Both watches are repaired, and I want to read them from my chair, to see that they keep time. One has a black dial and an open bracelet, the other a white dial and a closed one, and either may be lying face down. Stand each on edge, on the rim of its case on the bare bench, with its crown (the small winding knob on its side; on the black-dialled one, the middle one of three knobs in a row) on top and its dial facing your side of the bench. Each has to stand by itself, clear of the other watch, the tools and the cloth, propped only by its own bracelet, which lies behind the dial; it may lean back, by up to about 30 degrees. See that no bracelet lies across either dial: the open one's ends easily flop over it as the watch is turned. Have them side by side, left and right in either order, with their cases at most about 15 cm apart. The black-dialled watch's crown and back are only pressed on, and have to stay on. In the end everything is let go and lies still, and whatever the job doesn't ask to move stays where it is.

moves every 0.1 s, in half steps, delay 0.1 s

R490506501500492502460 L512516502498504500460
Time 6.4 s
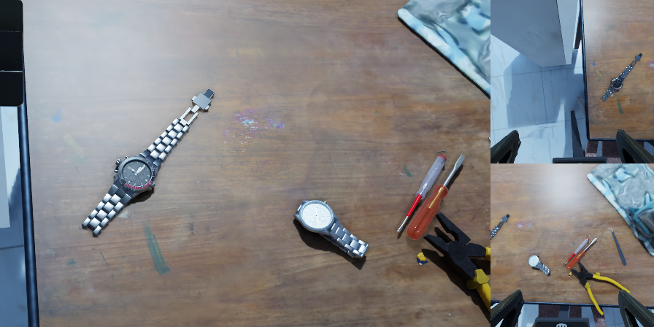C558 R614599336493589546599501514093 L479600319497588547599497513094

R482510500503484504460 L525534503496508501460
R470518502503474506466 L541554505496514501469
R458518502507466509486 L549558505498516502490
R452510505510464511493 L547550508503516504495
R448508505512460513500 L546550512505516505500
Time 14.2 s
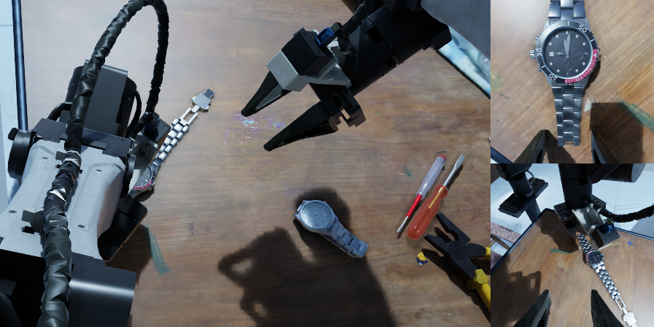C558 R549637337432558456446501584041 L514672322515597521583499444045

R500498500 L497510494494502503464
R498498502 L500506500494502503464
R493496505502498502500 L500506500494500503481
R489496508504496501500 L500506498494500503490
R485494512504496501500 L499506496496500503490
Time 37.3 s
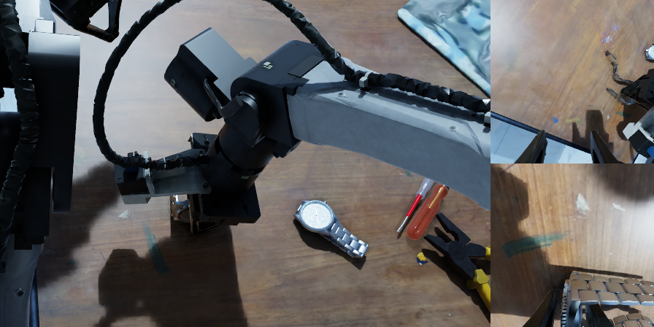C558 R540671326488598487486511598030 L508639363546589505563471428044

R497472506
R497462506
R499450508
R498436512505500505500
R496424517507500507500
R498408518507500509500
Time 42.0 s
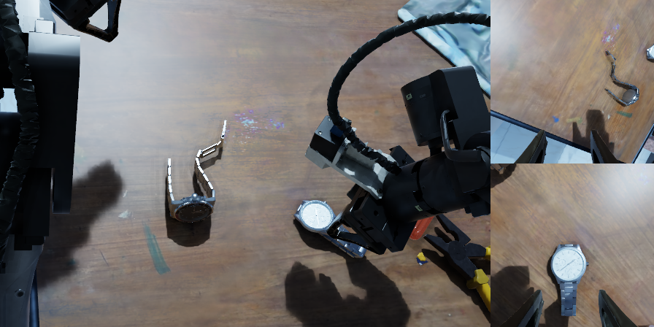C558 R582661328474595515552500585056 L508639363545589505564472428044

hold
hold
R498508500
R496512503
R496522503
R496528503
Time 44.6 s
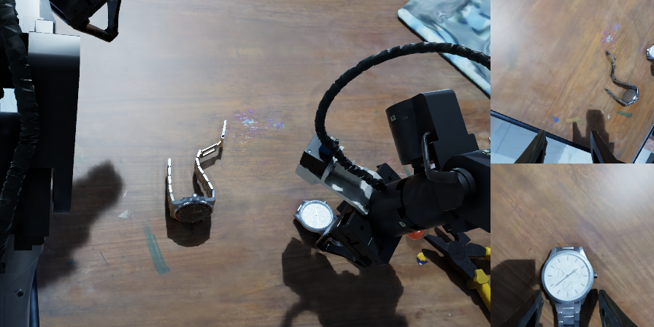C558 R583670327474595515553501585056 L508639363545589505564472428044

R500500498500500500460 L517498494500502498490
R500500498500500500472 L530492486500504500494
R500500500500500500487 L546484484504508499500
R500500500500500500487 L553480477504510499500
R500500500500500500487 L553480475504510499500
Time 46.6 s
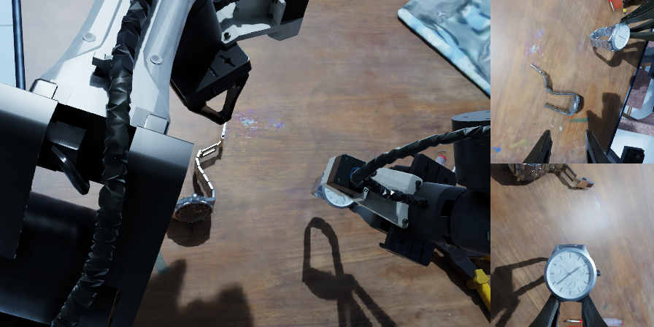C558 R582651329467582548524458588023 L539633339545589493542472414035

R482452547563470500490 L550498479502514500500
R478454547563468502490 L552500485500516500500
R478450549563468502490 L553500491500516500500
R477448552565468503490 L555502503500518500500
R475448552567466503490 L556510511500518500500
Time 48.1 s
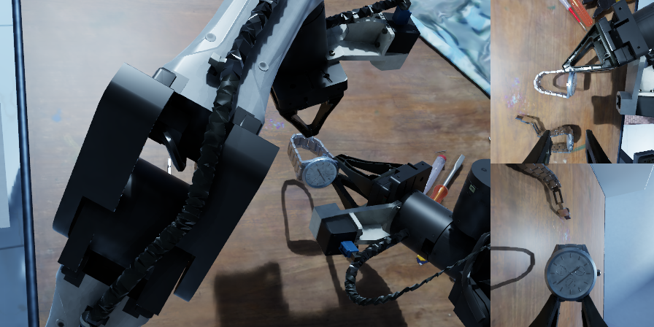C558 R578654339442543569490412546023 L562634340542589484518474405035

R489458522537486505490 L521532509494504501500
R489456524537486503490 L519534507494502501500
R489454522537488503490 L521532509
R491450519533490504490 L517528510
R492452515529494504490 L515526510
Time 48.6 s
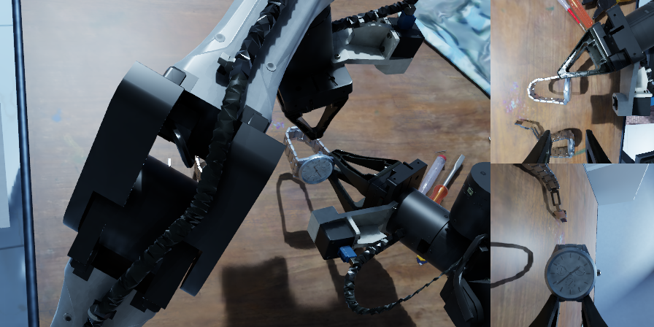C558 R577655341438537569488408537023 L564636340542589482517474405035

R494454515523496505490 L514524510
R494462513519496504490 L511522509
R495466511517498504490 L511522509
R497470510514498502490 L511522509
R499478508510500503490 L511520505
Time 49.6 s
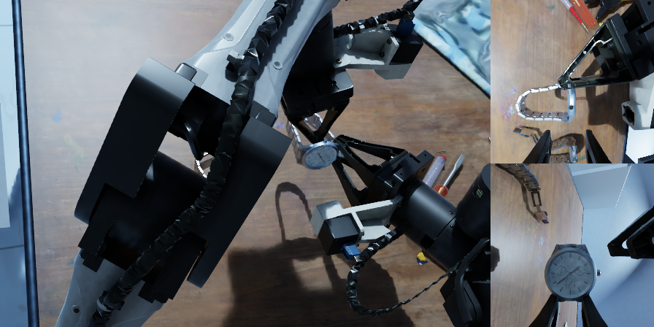C558 R576649342435527571489404526023 L565639341541589481516472405035

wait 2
L506506497
L509512495
L517524492
L520532487
L520530487
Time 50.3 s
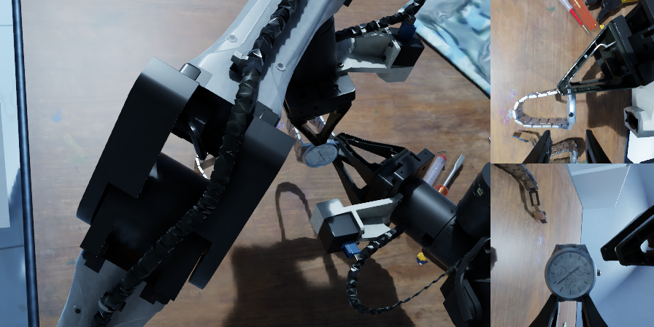C558 R576649343435527571489404526023 L567641341542589480516472406035

L515516492
L511510494
L508506497
L507506495
L507506493
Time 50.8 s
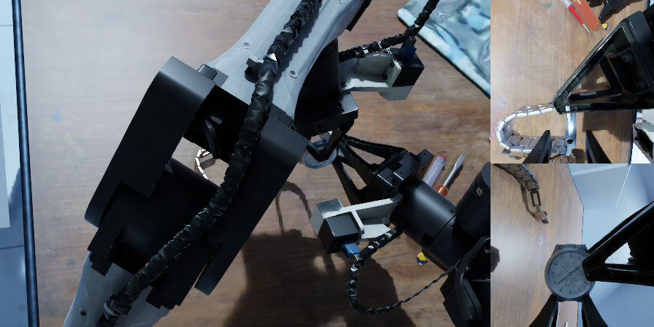C558 R576649343435527571489404527023 L570647340541589480517471406035

L507506491
L507508491
L505500491
L503492494
L499490494
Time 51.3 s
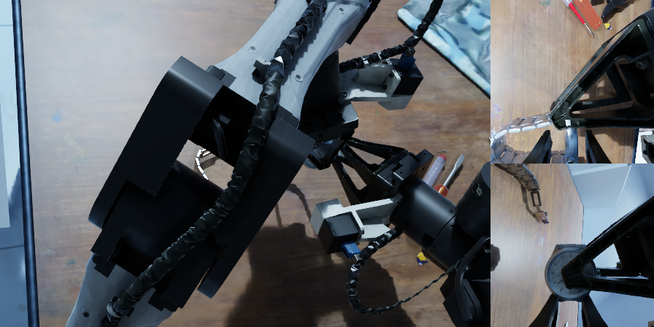C558 R576649343435527571489404527023 L572650339541589480517471406035

L499488494
L497488492
L497488492
L497486494
L499482496
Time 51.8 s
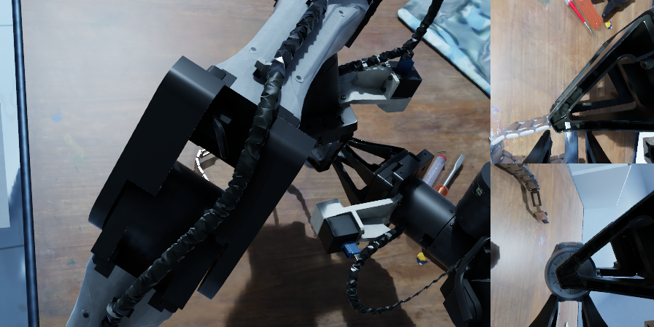C558 R576649343435527571489404527023 L571650339541589479517470406035

L500486498
L498492498
L498502500
L498506500
L498506500
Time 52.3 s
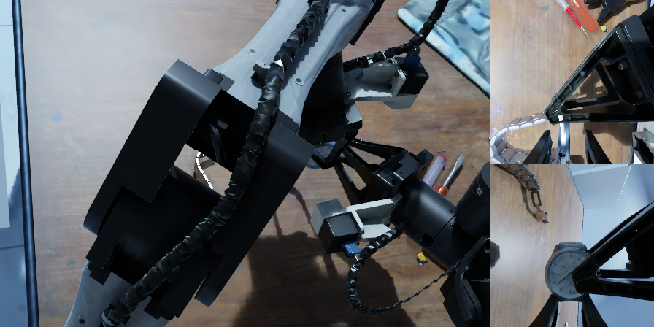C558 R576649343435527571489404527023 L572648338542589481516472405035

L498506500
L498506500
L498506500
L498506500
L498506502
L498506502
L498504502
L498504502
L498504502
L498504502
L498504502
L500504500
L501506504498500502466
L499506506498500502466
L499506506500500502486
L500504502498500500491
L502504502498500500491
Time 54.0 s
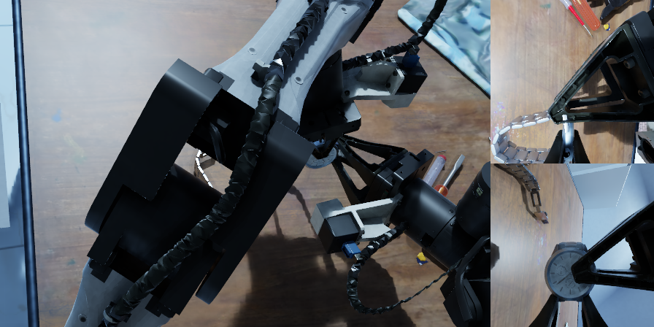C558 R576649343435527571489404527023 L571648339541589482517473405010

L502504502498500500491
L502504502
L502504502
L502504502
L502504500
hold
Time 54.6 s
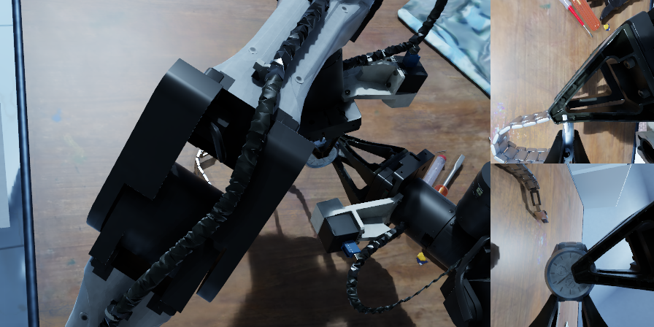C558 R577649343436527571489404527023 L571648339541589481516472405010

L500504500
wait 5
R498500498502498500524
R498500498502498500524
R498500498500498500518
R499508496 L500492500
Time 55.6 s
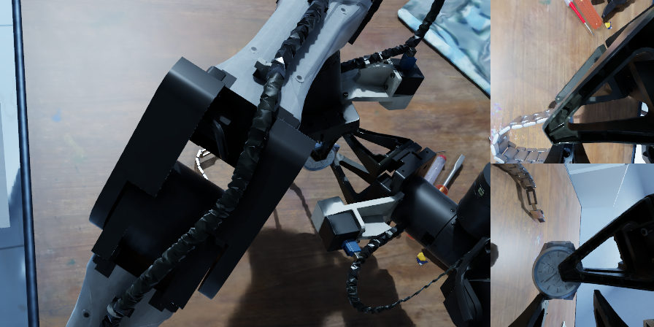C558 R577648343436526572489404525046 L571649339541589480517471406010

R499508496 L500490500
R499508496 L500490500
R499508496 L500490500
R499508496 L500490500
R518504487 L500492500
R540498480 L500490500
R551494475488510500500 L500490500
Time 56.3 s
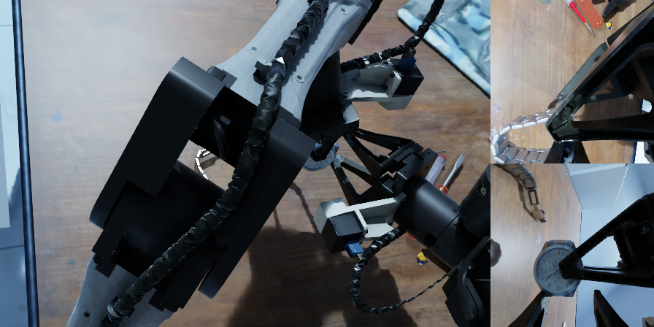C558 R578648343435526572490404525046 L571650339541589480517471406010

R546498469478518503500 L498492498
R536516465464526505500 L492486483500502500491
R538534471450534507500 L486480470500504502491
R544538480445540508500 L481506464505506505491
R544532486445542508500 L483532466511508507491
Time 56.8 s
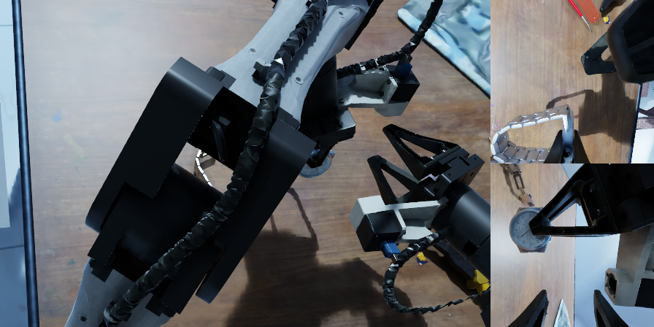C558 R586640340444527578495405530046 L570650337539589478518470406010

R537530491454536506500 L491538479511508505491
R537528491456536506500 L504556497517508504491
R535524489454536506500 L510564515522506501491
R531514492462532505500 L508556517522506499491
R533498493465536507500 L510540517518504498491
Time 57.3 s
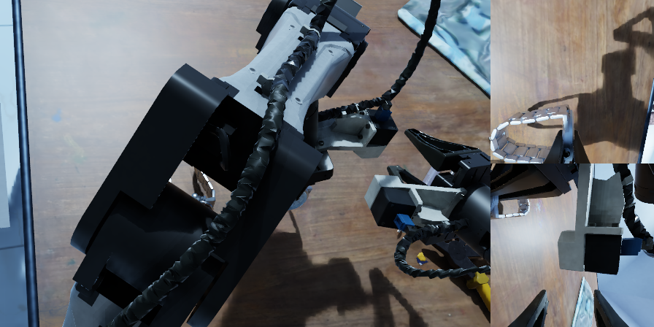C558 R592640339459543580505413549046 L566661330533592479516473405010

R539500493460540505500 L515522524518504496491
R544492494456544506500 L515516520513502494491
R546484496456546506500 L510520513510502497491
R548486495455548508500 L507516505
R546494494454546506500 L502514500
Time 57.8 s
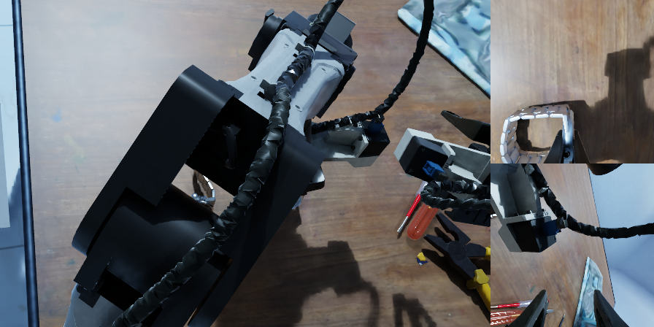C558 R598631341474554580520422559046 L567666333535593486515480403010

R535508489462536505500 L502512498
R531508488470528502500 L502514498
R526506486476520501500 L502514498
R523496493482516500500 L502514498
R522492497486514502500 L502512498
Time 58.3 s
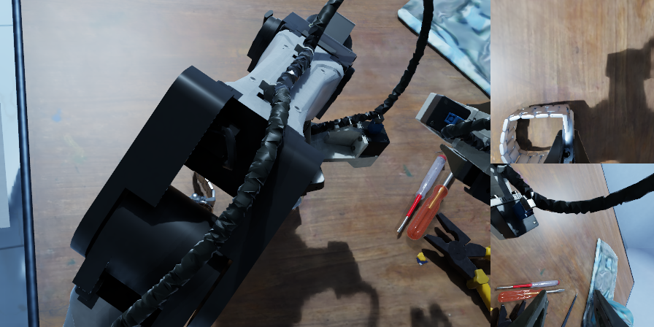C558 R603628341484567572532434568046 L567666333535593486515480403010

R520496497488514502500 L502512498
R518498498490512499500 L502512498
R516496498490510499500 L502512498
R518494500490510499500 L502512498
R516496500492510501500 L502512498
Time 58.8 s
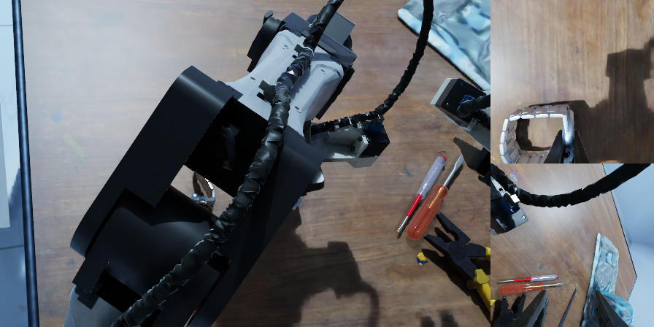C558 R605625342487570570535437569046 L567666333535593486515480403010

R512502498492508501500 L502512498
R507508495494506501500 L502512498
R506508497494506501500 L502512498
R506506497496506501500 L502512498
R506504497496506501500 L502512498
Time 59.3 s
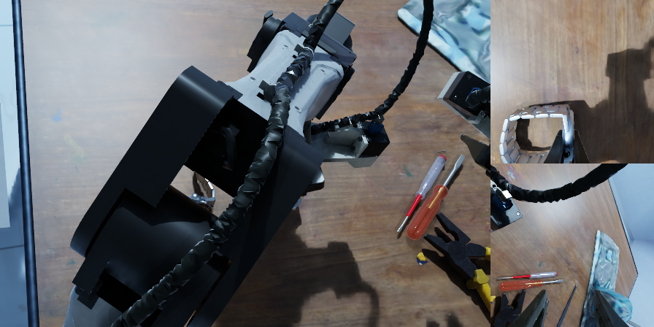C558 R606624342488571570537438569046 L567666333535593486515480403010

R506504499 L502512498
R504502499 L502512498
L502512498
L502512498
L502512498
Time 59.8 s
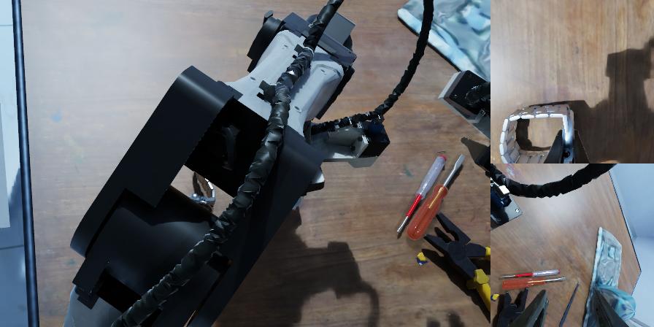C558 R607625342490572569539439570046 L567666333535593486515480403010

L502512498
L500512498
L500512498
L500506498498502500521
L500500500500500500521
L500500500500500500517
hold
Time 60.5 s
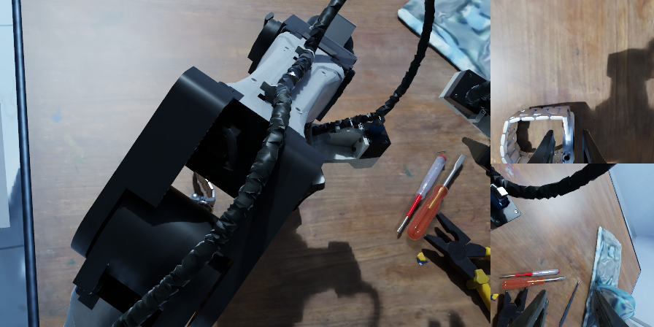C558 R607625342490572569539439569046 L568667333535593487514481403029

L496492503
L494486503
L490478503
L488468504
L485456506
L483444508
L478424517
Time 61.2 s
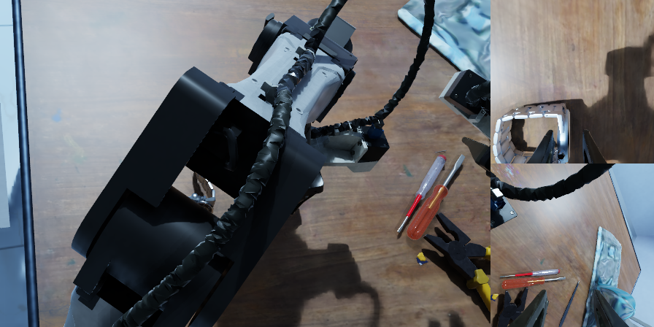C558 R607625342490572569539439569046 L567666332534593485514480403029

L472410520
L475388507
L483374490
L488398484
L490432487
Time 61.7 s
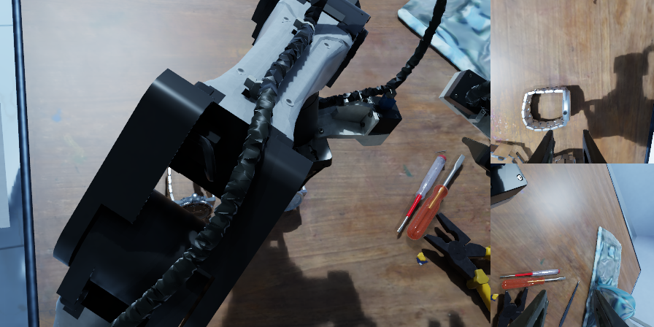C558 R607625342490572569539439569046 L565653333535593487514482403029

L488464489
L489480493
L494480499
L494480501
L498480502
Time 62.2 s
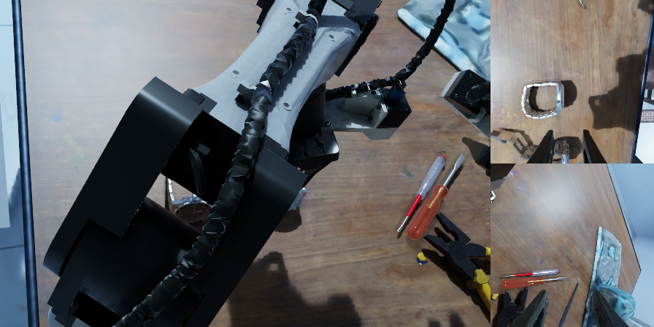C558 R607625342490572569539439569046 L564648332534593486514481403029

L501484504
L498488502
L498492502
L498494502
L500494502
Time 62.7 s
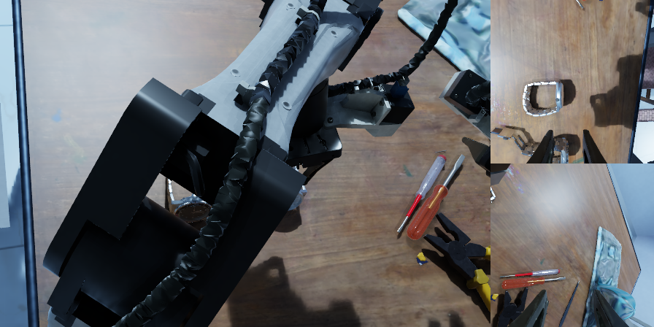C558 R607625342490572569539439569046 L564647332534593486514480403029

L500494502
L502496502
hold
hold
hold
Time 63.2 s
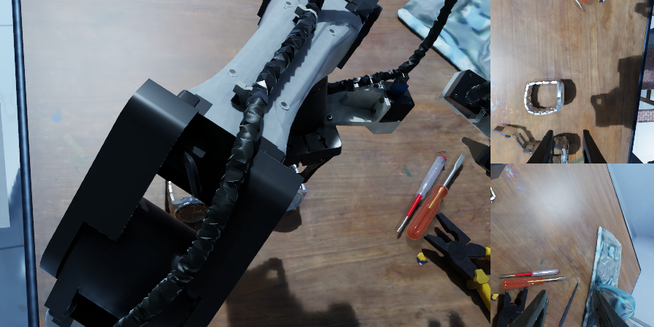C558 R607625342490572569539439569046 L563646332535593487514481403029

hold
hold
hold
hold
hold
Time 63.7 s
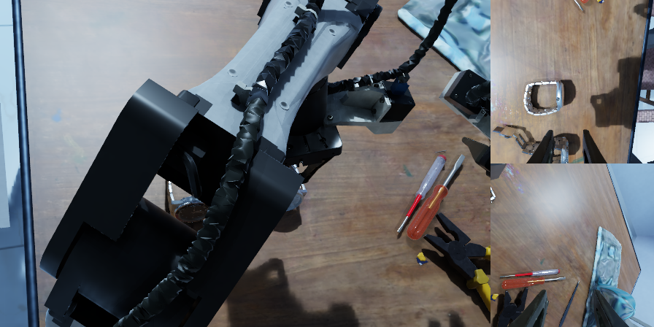C558 R607625342490572569539439569046 L563646332535593487514481403029

hold
hold
hold
hold
hold
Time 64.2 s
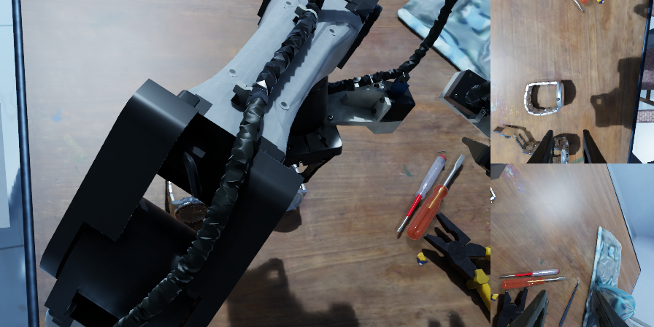C558 R607625342490572569539439569046 L564646332535593487514481403029

done
